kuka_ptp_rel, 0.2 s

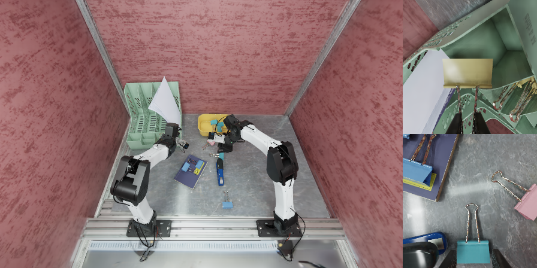R joints 25 122 101 -54 -23 -53, 394 -43 81, 5 44 -90, 99 -15 -2, 37. L joints -15 98 59 2 -23 113, 470 247 128, 81 20 -55, -56 53 -64, 15. Camera -118 71 886, 61 -1 -79, 0 -100 1

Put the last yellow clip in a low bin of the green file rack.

R: PTP_REL {A1 0.79, A2 1.76, A3 -1.74, A4 2.35, A5 0.09, A6 0.06}
R: GRIP(35.8)
L: PTP_REL {A1 -0.08, A2 1.16, A3 -1.35, A4 1.54, A5 -0.05, A6 0.07}
L: GRIP(0.0)
